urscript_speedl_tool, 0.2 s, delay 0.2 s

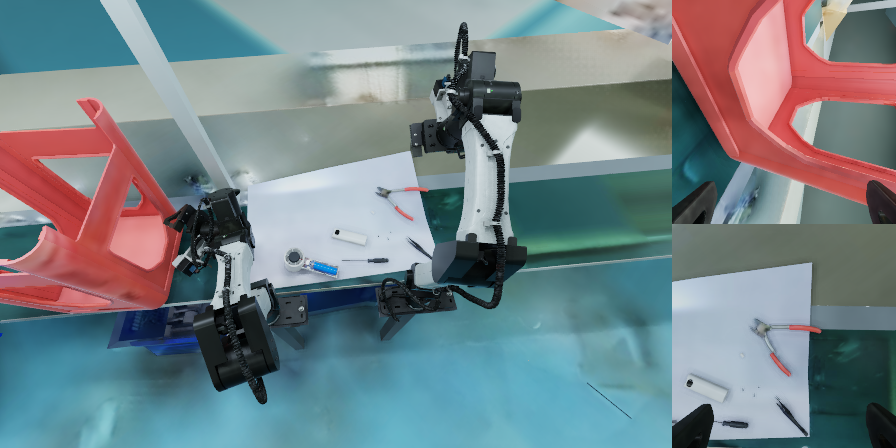R 215 530 486, -6 88 46, 99 1 11, 94. L -402 685 347, -94 32 15, -30 -95 11, 93. Camera 1510, -1 88 47, 100 2 0

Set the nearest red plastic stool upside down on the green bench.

speedl(in_tool([0.000, 0.000, 0.000, 0.00, 0.00, 0.00]), a=5) # right
rq_move(0) # right
speedl(in_tool([0.000, 0.000, 0.000, -0.02, 0.00, 0.01]), a=5) # left
rq_move(0) # left
